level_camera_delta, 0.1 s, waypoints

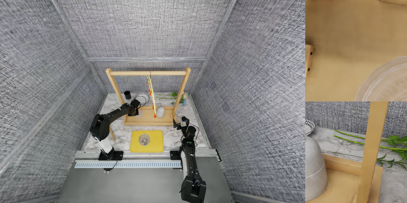R 232 730 394, -24 13 96, 97 -7 25, 92. L -200 805 495, -8 92 38, 99 2 15, 9. Camera 892, 0 77 63, 100 1 0

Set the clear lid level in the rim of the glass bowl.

R458520467491467498500 L521469437504509497491
